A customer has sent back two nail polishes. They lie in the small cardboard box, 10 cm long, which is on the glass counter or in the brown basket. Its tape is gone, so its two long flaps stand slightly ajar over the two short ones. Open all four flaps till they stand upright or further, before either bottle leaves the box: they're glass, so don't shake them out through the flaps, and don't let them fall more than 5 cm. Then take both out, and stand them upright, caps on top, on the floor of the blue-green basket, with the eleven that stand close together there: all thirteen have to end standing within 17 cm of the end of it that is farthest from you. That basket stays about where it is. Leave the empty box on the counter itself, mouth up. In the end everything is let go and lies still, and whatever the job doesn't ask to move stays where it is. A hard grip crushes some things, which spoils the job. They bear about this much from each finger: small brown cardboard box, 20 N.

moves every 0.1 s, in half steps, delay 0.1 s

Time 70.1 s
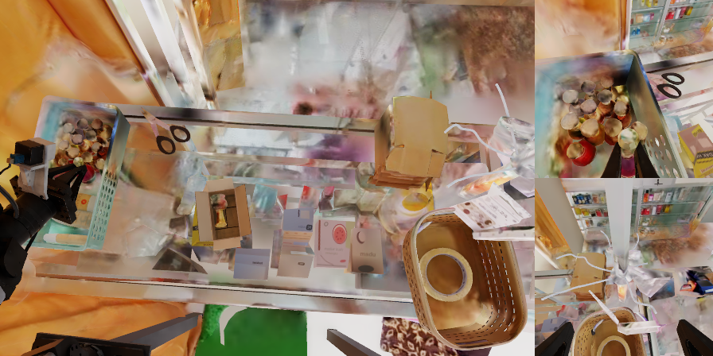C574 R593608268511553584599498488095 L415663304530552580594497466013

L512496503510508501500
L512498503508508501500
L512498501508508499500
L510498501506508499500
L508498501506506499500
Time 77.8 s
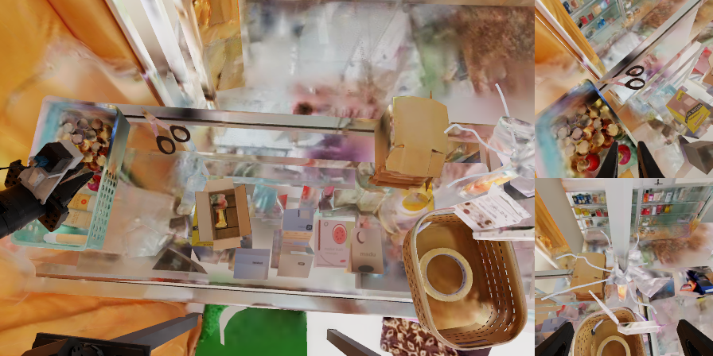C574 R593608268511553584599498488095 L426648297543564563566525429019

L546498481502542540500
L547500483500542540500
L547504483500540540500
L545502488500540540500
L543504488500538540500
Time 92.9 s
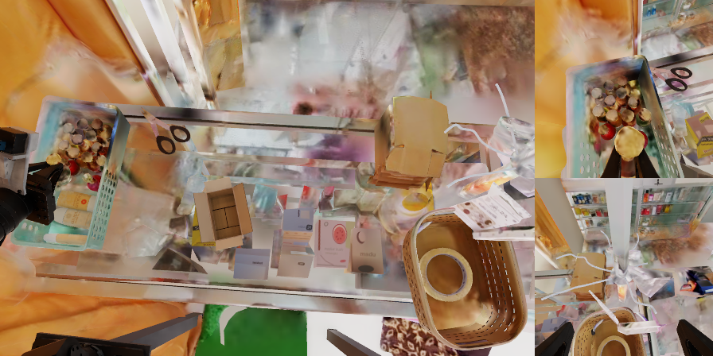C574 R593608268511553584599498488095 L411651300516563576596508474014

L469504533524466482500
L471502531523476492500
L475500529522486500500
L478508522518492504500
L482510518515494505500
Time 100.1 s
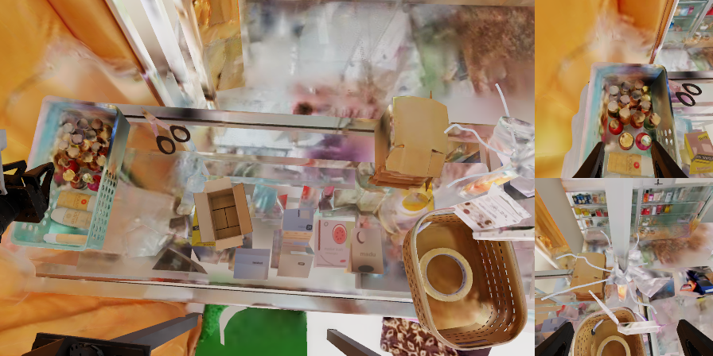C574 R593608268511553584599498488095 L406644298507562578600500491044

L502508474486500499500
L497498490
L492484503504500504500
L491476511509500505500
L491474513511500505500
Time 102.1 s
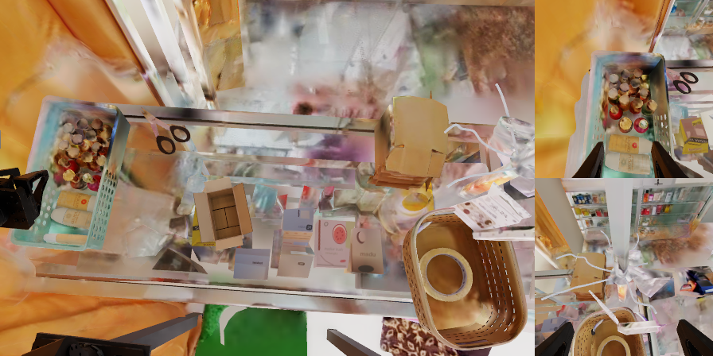C574 R593608268511553584599498488095 L406643295507569572600500491045

hold
hold
hold
hold
hold
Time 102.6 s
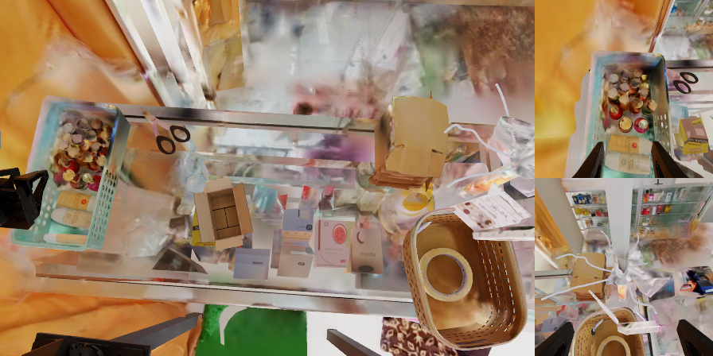C574 R593608268511553584599498488095 L406643295507569572600500491045

done
